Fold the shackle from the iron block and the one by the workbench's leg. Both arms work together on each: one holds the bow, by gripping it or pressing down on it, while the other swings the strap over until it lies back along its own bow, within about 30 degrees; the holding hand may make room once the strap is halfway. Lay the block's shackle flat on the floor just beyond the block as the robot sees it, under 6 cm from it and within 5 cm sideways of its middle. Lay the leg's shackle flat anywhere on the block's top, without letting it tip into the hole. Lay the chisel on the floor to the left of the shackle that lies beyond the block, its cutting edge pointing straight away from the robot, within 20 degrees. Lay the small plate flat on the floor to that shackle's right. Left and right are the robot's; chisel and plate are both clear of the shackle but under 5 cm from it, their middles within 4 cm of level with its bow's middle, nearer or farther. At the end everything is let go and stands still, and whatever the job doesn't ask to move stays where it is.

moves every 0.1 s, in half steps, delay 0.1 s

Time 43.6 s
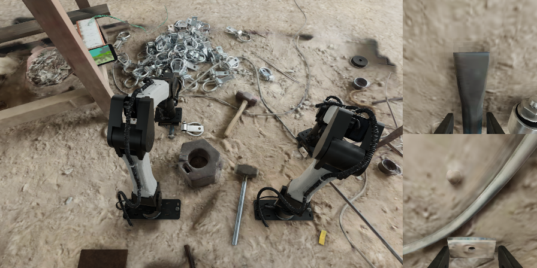C558 R600702352497600499542500409050 L466695377498600503600502499034

R497518505 L499504496
R497516505504496499460 L499472496
R497518505504496499460 L499442496
R496516501502496500460 L472428470503510487512
R496516499500496500460 L444432432506522474512
R496516499500496500460 L410444395520530464522
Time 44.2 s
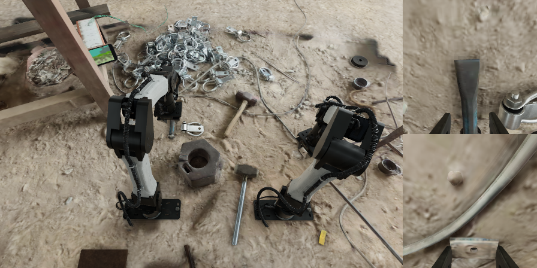C558 R600702352497600499542500409044 L465686379504599510600497495045

R496516499 L395458378533534459516
R486498495 L401474384548536468522
R477480489 L409478409564536476515
R470468489 L407492441571534486523
R466456486 L397504468575532494515
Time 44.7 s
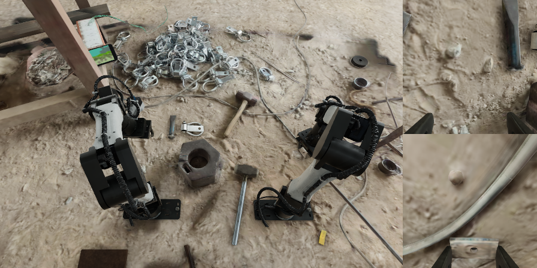C558 R599702352498600499543500410044 L438679356522591536597482486082

R469454483 L394524504573540496510
R475460483 L394538529576548498500
R480472486 L407544542575552502500
R486478493 L411528549577548512500
R491480496 L429504547573538519500
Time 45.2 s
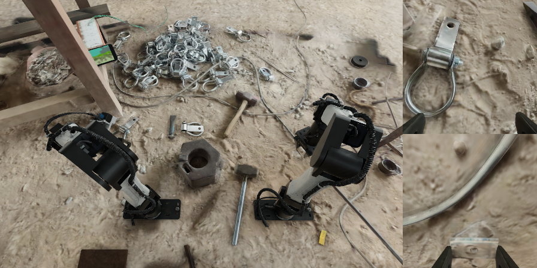C558 R596698350497600498543499410044 L415689357536571561592486463092

R492482500 L448496538560528518500
R494482501506498499490 L476492520542518510500
R494482501506498499490 L493490512528510503500
R494482501506498499490 L501490506516504500500
R494482501506498499490 L502492501511500495500
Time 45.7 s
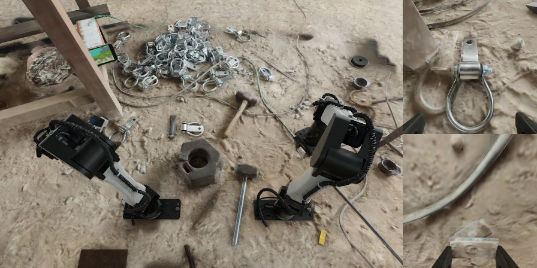C558 R595698350497600498543499410044 L408689361538559571586505450092

R494482501506498499490 L502494500509498494500
R494482501506498499490 L504496499506498492500
R494484501 L503496497506498492500
R494492500 L503496497504498493500
R494498500 L503498497504498493500
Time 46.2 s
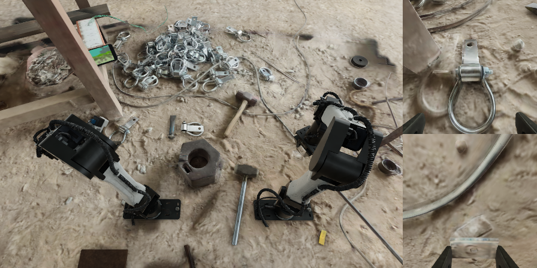C558 R595695350498600500544501410044 L408689361538558572586506449092

R496500499 L503498497504496493500
L503498497504496491500
L503498497504496491500
L503498497504496491500
L503498497504496491500
L505498497504496491500
L503498497504496491500
L505498497504496491500
L505498497504496491500
L505498497504496491500
L505498497504496491500
L505498497504496491500
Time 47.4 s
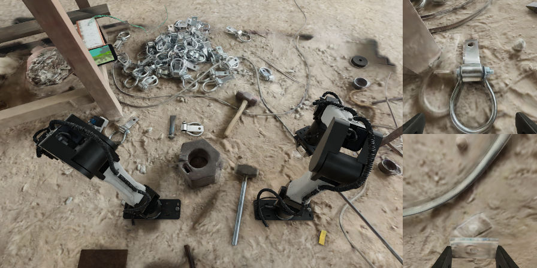C558 R595695350498600500544501410044 L408688362538558572586507449092

L505498495502498491500
L505500495502498491500
L505500495502498491500
L507500494502498491500
L507500496500498492500
R481478507509476494490 L507500494500498492500
R462454514516452490490 L507500494500498492500
R445434520525432485490 L507500494500498492500
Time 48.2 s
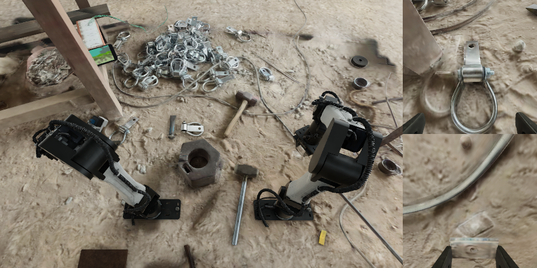C558 R592692351500600504551504414044 L408688362538557573586508449092

R443430518525424485490 L507500494500498492500
R440444517519420487490 L507500494500498492500
R438454517513416486490 L507500496500498492500
R434466525507414486490 L507502496500498492500
R431470536505412486490 L509504496498498492500
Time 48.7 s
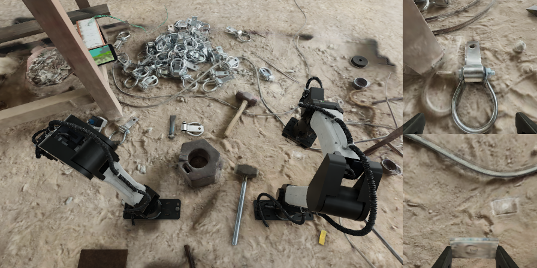C558 R578681353501598519587508451044 L408688362538556573586508450092

R429474547501412487490 L509504496498498492500
R427478555499412488490 L509504496498500492500
R424490558495412489490 L509504496498500492500
R421498555493412489490 L509506496498500492500
R419498555493412489490 L509504496497500495500
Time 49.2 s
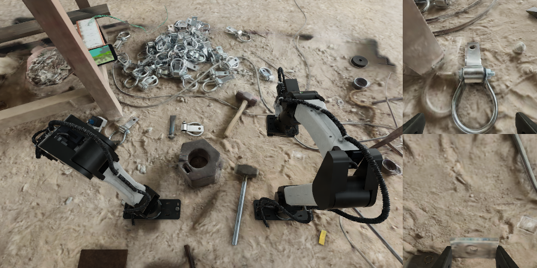C558 R561678359497599515600502505044 L408688362538556574586507450092

R417496558495412489490 L509504496497500495500
R412496559497412488490 L507504496497500495500
R409498558498412490490 L507504496497500495500
R405500557498410490490 L507504496497500495500
R403502559500410490490 L509504496497500495500
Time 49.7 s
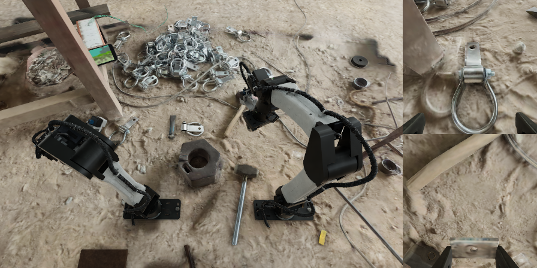C558 R543677367496600509582498557044 L408688362538556574586507450092

R397504559502410491490 L509504496497500495500
R393506560502410491490 L507502494497500495500
R394520555500410490490 L507502496497500495500
R396534553498410490490 L507502496
R417560537491416488490 L507502496
